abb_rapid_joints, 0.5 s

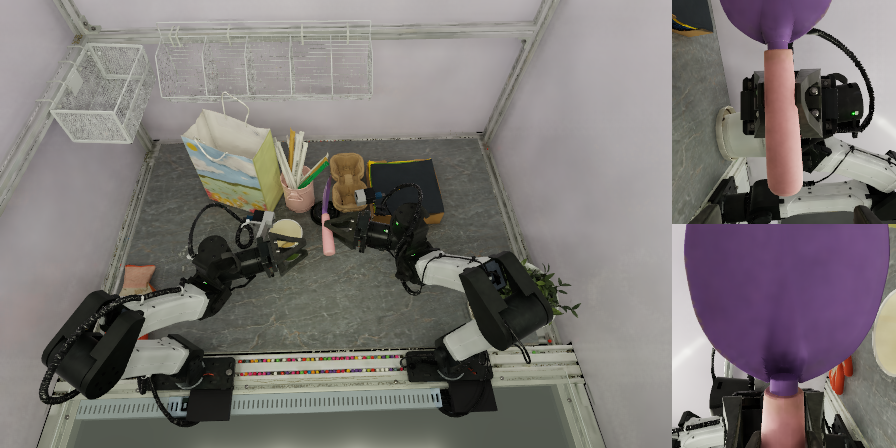R joints 26 84 30 54 -50 82, 275 -30 221, 25 97 -1, 11 -3 -99, 21. L joints -31 72 18 57 44 -82, 220 35 219, 26 -97 2, -14 -2 99, 65. Camera -174 -30 955, 53 -2 -85, -3 -100 0
T_ROB_R: MoveAbsJ [25.6,84.4,29.6,53.7,-49.9,82.3], vmax, fine, tool0;
T_ROB_R: g_MoveTo 20.8;
T_ROB_L: MoveAbsJ [-30.9,72.4,17.6,56.8,43.9,-82.4], vmax, fine, tool0;
T_ROB_L: g_MoveTo 65.3;

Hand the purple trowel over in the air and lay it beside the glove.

T_ROB_R: MoveAbsJ [25.6,84.6,29.9,56.9,-50.0,82.7], vmax, fine, tool0;
T_ROB_R: g_MoveTo 0.0;
T_ROB_L: MoveAbsJ [-31.0,72.5,18.0,57.8,44.3,-82.9], vmax, fine, tool0;
T_ROB_L: g_MoveTo 65.1;
